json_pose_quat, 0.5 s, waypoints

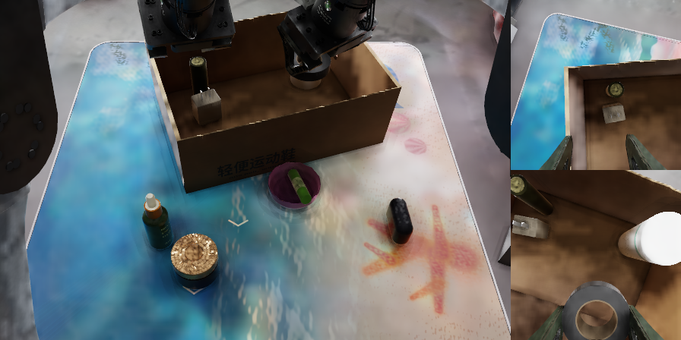R 462 -49 123, 30 23 -93, 62 -79 0, 57. L 454 117 148, 47 18 -86, 29 -96 -5, 51. Camera -81 21 554, 63 0 -78, 1 -100 0
{"right": {"position": [0.462, -0.049, 0.123], "rotation": [0.063, -0.928, -0.319, -0.182], "gripper": 0.057}, "left": {"position": [0.454, 0.117, 0.148], "rotation": [0.059, -0.956, -0.134, -0.253], "gripper": 0.051}}

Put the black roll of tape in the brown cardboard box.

{"right": {"position": [0.490, -0.044, 0.069], "rotation": [0.064, -0.930, -0.309, -0.188], "gripper": 0.044}, "left": {"rotation": [0.059, -0.956, -0.135, -0.253], "gripper": 0.052}}
